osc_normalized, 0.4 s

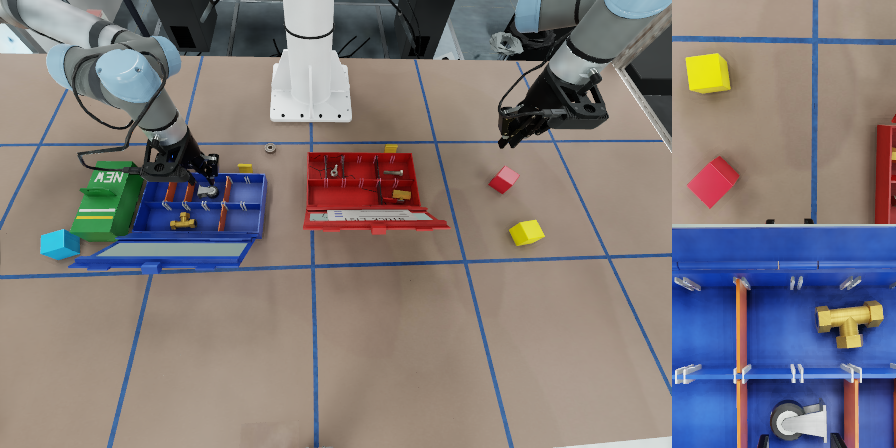R 381 -285 75, -1 0 -100, -3 -100 0, 47. L 386 448 218, 0 0 -100, -1 -100 0, 24. Camera 803 7 704, -41 7 -91, 5 100 5

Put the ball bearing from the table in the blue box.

[0.000, -0.004, -0.002, 0.000, 0.000, 0.000, -0.06, 0.000, 0.000, 0.000, 0.000, 0.000, 0.000, 0.46]
